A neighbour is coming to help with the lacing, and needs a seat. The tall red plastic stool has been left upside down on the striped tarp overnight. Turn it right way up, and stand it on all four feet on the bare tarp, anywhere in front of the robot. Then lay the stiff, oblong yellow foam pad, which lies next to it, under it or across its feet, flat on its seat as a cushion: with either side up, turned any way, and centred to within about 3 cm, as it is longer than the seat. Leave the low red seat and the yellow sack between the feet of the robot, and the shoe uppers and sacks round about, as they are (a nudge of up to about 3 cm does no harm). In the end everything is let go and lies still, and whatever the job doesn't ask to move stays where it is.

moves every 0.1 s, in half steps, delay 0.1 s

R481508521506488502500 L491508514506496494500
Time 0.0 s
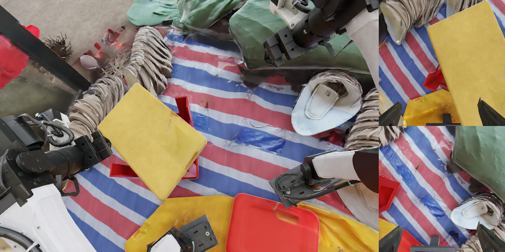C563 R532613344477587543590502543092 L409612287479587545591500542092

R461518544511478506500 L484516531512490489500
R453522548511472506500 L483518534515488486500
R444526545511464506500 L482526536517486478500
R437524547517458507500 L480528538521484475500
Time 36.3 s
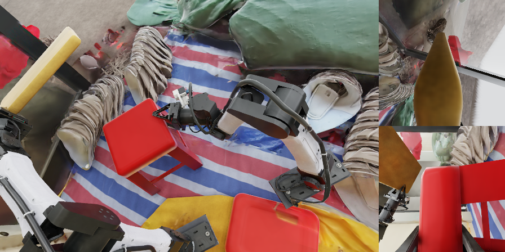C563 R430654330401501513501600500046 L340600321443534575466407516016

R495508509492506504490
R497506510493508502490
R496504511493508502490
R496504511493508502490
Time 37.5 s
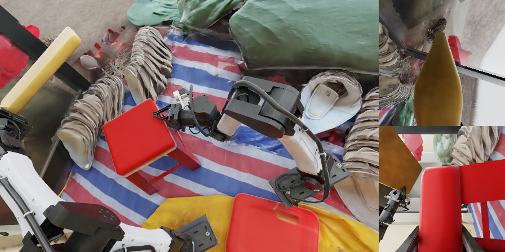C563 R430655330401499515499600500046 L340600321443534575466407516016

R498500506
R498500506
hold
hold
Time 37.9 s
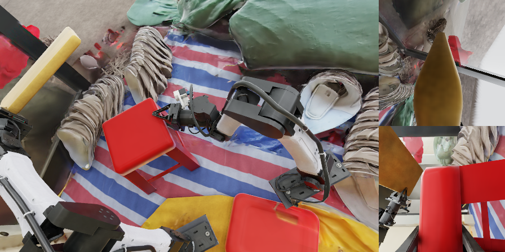C563 R430655331402499517499600498046 L340600321443534575466407516016

hold
hold
hold
R501502498498498499534
R501502498498498499534
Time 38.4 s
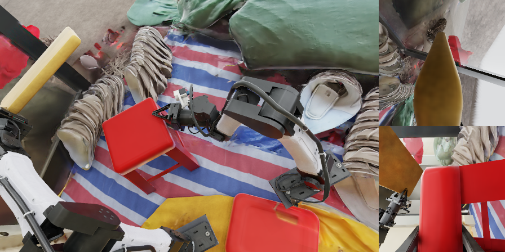C563 R429655331402499518499600497051 L340600321443534575466407516016

R501502498500496500526
R501492496510496501500
R502488494513496500500
R500488494513496500500
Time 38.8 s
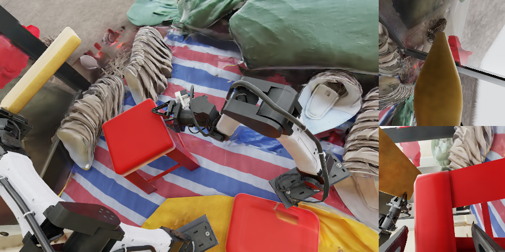C563 R430656332402501519499600492078 L340600321443534575466407516016

R528490505512496502500 L511520497504512501490
R556490516508496501500 L525542493509522505490
R572496519 L537554489509530505490
R572490512 L559540481511534506490
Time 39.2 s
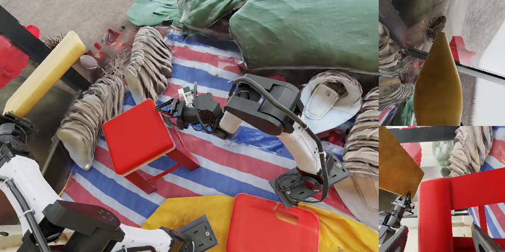C563 R436659336402502520501600494078 L340611320447532578467407516016

R564478503505494504500 L576516474515538511490
R562476503507494504500 L584510468517540512490
R544480495505494504500 L567496479514532509490
R539490496503498497500 L567508481515534507490
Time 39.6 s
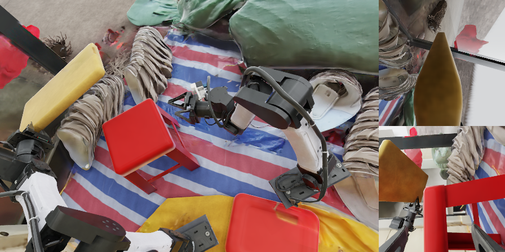C563 R446658340402501520500600495078 L348618315458525587471405513016

R541494496502502492500 L571520481518536508490
R547496502503506490500 L576528474519536506490
R544504501500508485500 L584532474517538505490
R535512494498506480500 L590528474517540507490
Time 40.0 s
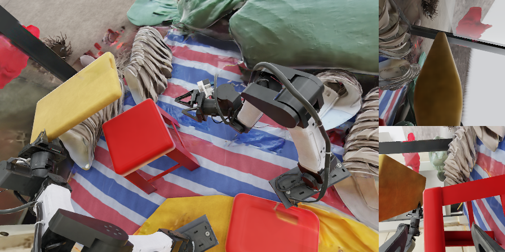C563 R452660342403508523507600493078 L355625312469514594478403508016

R530510491499506483500 L589522476515540507490
R532508491499506483500 L593520477513540511490
R538514491496506480500 L598520476512540516490
R538512493497506482500 L593520479508536515490
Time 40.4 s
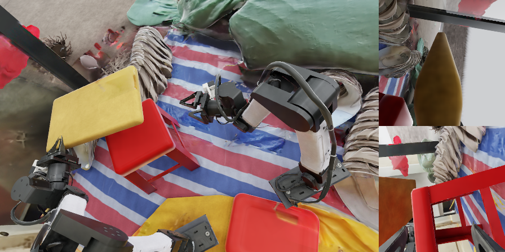C563 R456665340405522523519597486078 L367631308485505599487401503016

R536506499500506485500 L586526479506532514490
R535508501501506484500 L575524482505528518490
R535508501502506486500 L566526483505526518490
R531502501506506489500 L555526486503522516490
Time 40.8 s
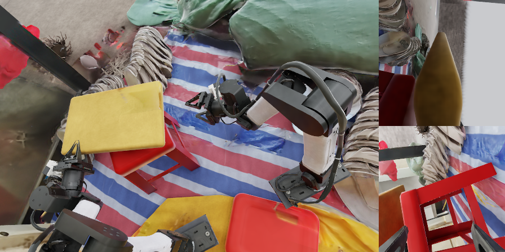C563 R461668341408531524528595483078 L378635305498500600497400500016

R525502500505506491500 L541528490499516508490
R526506498504506489500 L525526493497512501490
R528506498504506489500 L516514495499508502490
R529504501504506489500 L509508497
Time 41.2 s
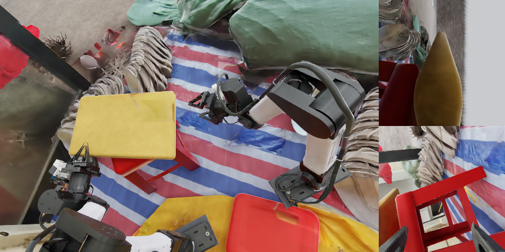C563 R463670341411537526533593482078 L382637304504499600501400499016

R527502502505506491500 L509508497
R525502500505506491500 L507508498
R526504498505506491500 L507508498
R526504498505506491500 L505508497
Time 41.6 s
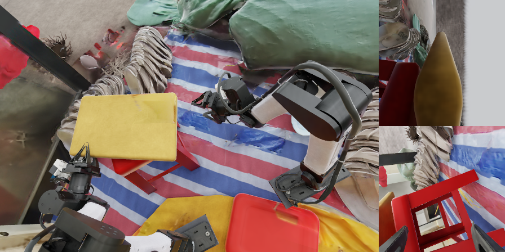C563 R466671342413541528537591482078 L383638304505499600501400499016

R521502498504506493500 L503504499
R516500497504504495500
R512498495
R513496493
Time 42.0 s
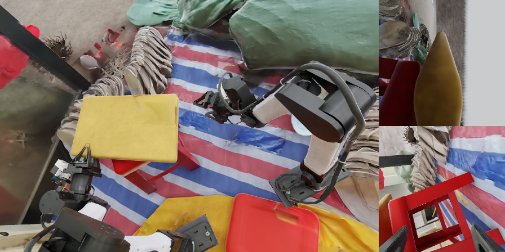C563 R467672343414543529539590482078 L383638304506499600501400499016

R510496495
R510494495
R508496496
R506500495
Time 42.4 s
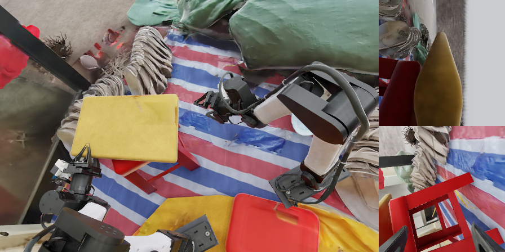C563 R468671342415543530539590483078 L383638304506499600501400499016

R505502497
hold
hold
hold
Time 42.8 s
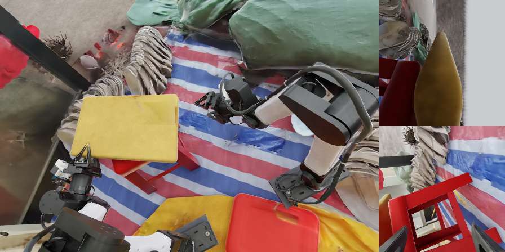C563 R469671342415543531539590483078 L383638304506499600501400499016

hold
L504518495501502503490
L505538491500504506490
L505548491
L506542495
L505524497
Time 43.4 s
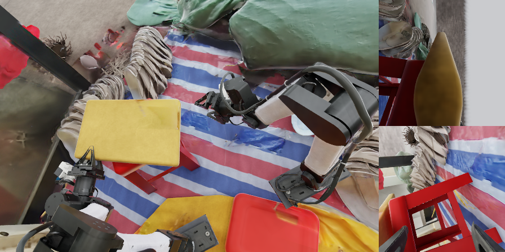C563 R469671342415543531539590483078 L383644303507499600503400499016

L504518499
L503512499500500500540
L503508499500500500540
L503506499500500500528
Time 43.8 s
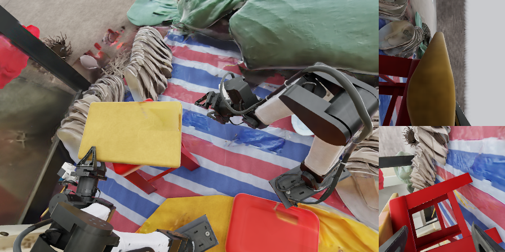C563 R469671342415543531539590483078 L384646303507499600503400499054

L503506499
L503506499
L503506499
L503504499
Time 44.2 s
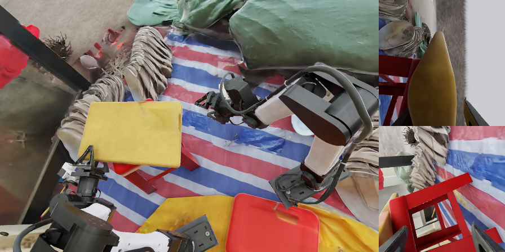C563 R469671342415543531539590483078 L384646302507499600503400499056

L499504470
L497502444
L497502438
L504498447
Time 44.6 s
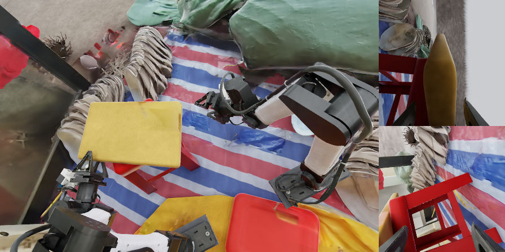C563 R469671342415543531539590483078 L382647295504499600504400499056

L509496457500508500500
L508494461501508498500
L508496467501506498500
L508502473498506493500
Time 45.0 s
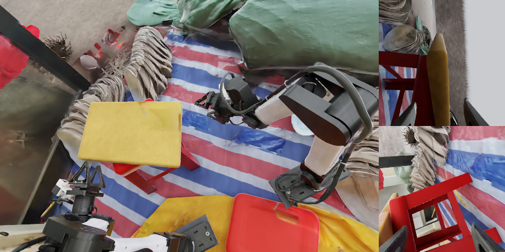C563 R469671342415543531539590483078 L382646288506498600507400498056

L507506479497504491500
L505502483498504493500
L504498482
L504496482
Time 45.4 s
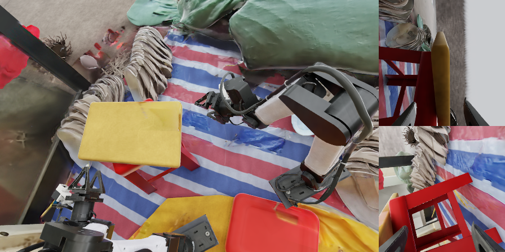C563 R469671342415543531539590483078 L382646285507499600506400498056

L504500482500502494500
L503502490500502494500
L503504497501502492500
L503502499500502494500
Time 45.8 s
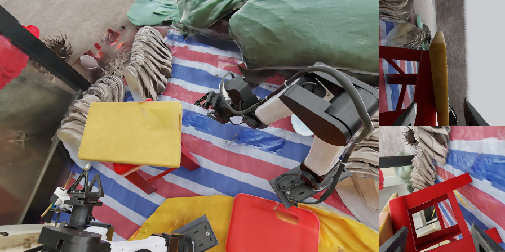C563 R469671342415543531539590483078 L382646283507499600505400499056

hold
hold
hold
hold
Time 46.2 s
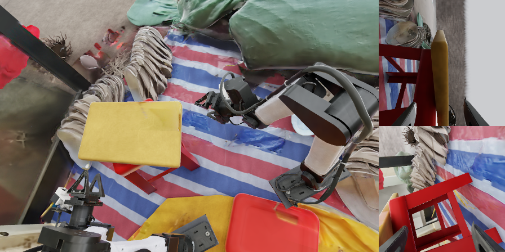C563 R469671342415543531539590483078 L383646283508499600504400499056

hold
hold
hold
hold
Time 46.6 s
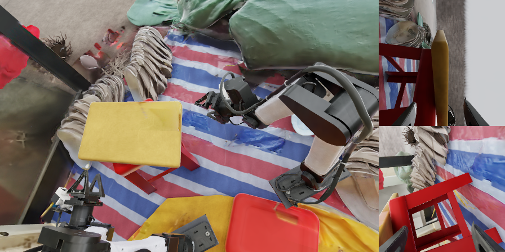C563 R469671342415543531539590483078 L383646282508499600503400499056

hold
hold
hold
hold
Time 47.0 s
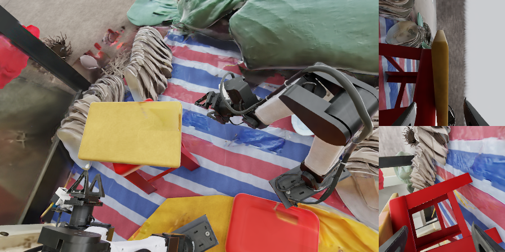C563 R469671342415543531539590483078 L383646282508499600503400499056

hold
hold
hold
hold
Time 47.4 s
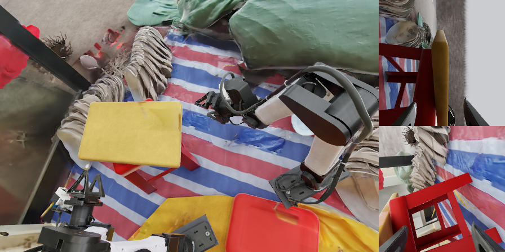C563 R469671342415543531539590483078 L383646282508499600503400499056

done
